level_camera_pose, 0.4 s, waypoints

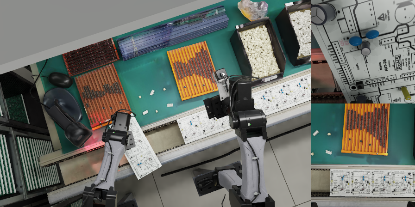R 214 1021 213, -14 89 44, 94 -2 34, 92. L -137 1290 74, -2 100 -1, 96 2 26, 11. Camera 1337, 0 98 19, 100 0 0
R553755303486589544594498534092 L466823269498600499596502526011

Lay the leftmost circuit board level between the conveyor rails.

L470821274498600499600502490000
